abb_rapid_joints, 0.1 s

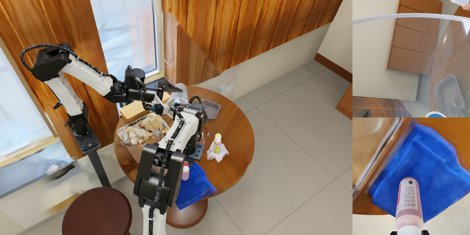R joints 38 105 86 -74 0 -1, 257 -111 116, -5 -4 -100, 63 -78 0, 21. L joints -25 80 30 38 9 73, 364 112 188, 81 -55 -21, -35 -16 -92, 76. Camera -37 -503 944, 35 54 -76, 84 -54 0
T_ROB_R: MoveAbsJ [38.2,105.3,85.5,-73.8,0.4,-0.8], vmax, fine, tool0;
T_ROB_R: g_MoveTo 21.1;
T_ROB_L: MoveAbsJ [-24.9,80.4,30.0,38.3,9.1,73.0], vmax, fine, tool0;
T_ROB_L: g_MoveTo 76.3;

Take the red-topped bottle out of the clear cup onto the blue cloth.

T_ROB_R: MoveAbsJ [38.1,105.0,84.8,-76.6,0.4,0.2], vmax, fine, tool0;
T_ROB_R: g_MoveTo 16.2;
T_ROB_L: g_MoveTo 66.1;
